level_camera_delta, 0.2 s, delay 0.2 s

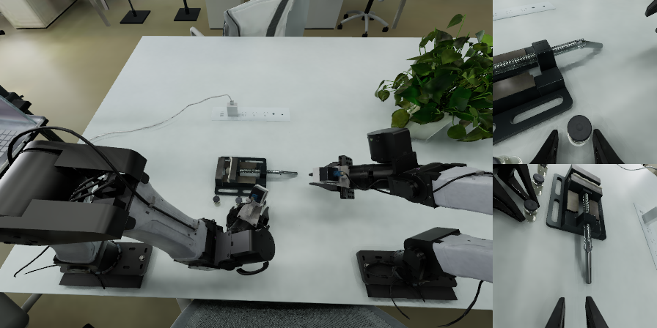R 175 494 281, -75 60 30, 3 -42 91, 21. L 29 550 224, 42 48 77, 87 2 -49, 36. Camera 563, -1 83 56, 100 1 0

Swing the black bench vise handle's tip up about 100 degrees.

R487526535508507491501 L495488494500500501501
